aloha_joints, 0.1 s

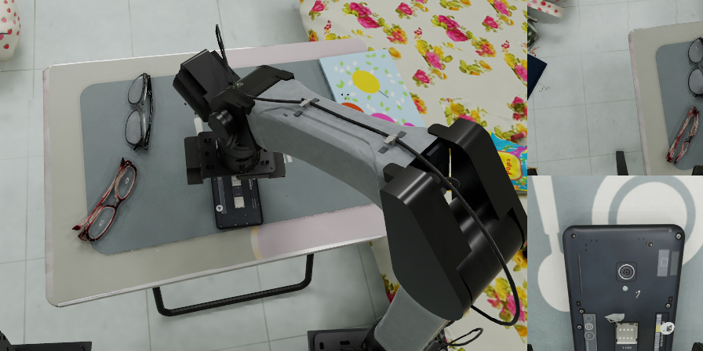R joints 39 105 72 -50 4 34, 281 -46 44, 13 2 -99, 8 -100 -1, 92. L joints 14 77 98 -83 7 10, 277 307 305, 48 -1 -88, 3 -100 3, 92. Camera -9 0 714, 38 -13 -92, -5 -99 12
[0.243, 1.347, 1.718, -1.455, 0.123, 0.178, 1.00, 0.684, 1.838, 1.249, -0.874, 0.066, 0.595, 1.00]

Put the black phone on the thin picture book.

[0.243, 1.347, 1.718, -1.455, 0.123, 0.178, 1.00, 0.668, 1.846, 1.225, -0.856, 0.060, 0.590, 1.00]
